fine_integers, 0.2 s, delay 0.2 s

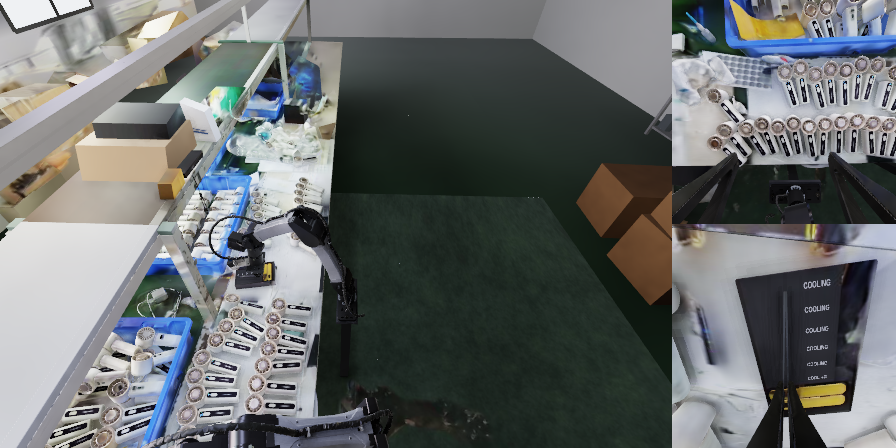R 379 -373 58, 9 -1 -100, 8 -100 2, 6. L 273 335 312, 45 -1 -89, 0 -100 1, 93. Camera 18 457 1137, 3 -73 -68, -100 -4 0
37866,-37273,5769,31179,1234,1457,601,27284,33492,31198,30465,-31,7237,9320

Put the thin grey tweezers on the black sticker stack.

38270,-37136,5082,31307,1466,2105,72,27282,33492,31200,30464,-31,7237,9320
